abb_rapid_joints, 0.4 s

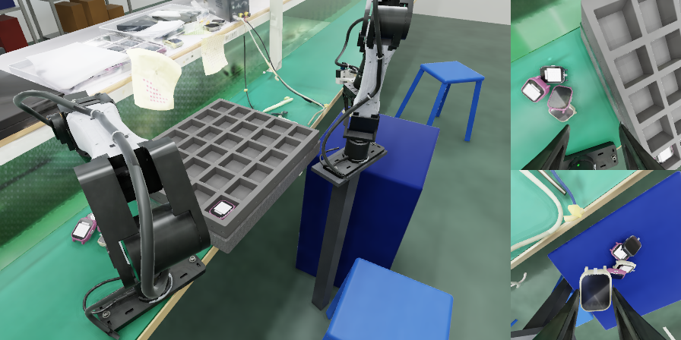R joints -58 80 42 -46 -9 -45, 146 -492 37, 20 -2 -98, -21 -98 -2, 41. L joints -7 46 37 -63 11 2, 157 260 103, 28 -23 -93, -20 -96 18, 64. Camera -402 403 581, 59 -51 -62, -65 -76 0
T_ROB_R: MoveAbsJ [-57.7,79.7,42.0,-45.6,-8.8,-45.0], vmax, fine, tool0;
T_ROB_R: g_MoveTo 40.8;
T_ROB_L: MoveAbsJ [-6.7,46.1,37.4,-63.5,11.3,1.6], vmax, fine, tool0;
T_ROB_L: g_MoveTo 64.1;

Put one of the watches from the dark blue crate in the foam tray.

T_ROB_R: MoveAbsJ [-41.0,71.3,47.7,-62.0,-14.4,-72.5], vmax, fine, tool0;
T_ROB_R: g_MoveTo 34.7;
T_ROB_L: MoveAbsJ [24.9,51.0,32.1,-50.3,19.5,-5.0], vmax, fine, tool0;
T_ROB_L: g_MoveTo 63.4;
